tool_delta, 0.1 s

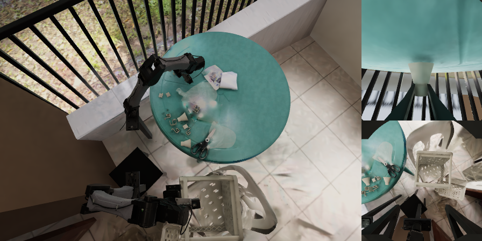R 3 866 -102, 44 90 6, 10 2 -99, 92. L -27 1116 676, -41 77 49, -71 7 -70, 24. Camera 1180, 0 96 28, 100 0 0

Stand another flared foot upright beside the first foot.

R500500500 L502510507496495508476
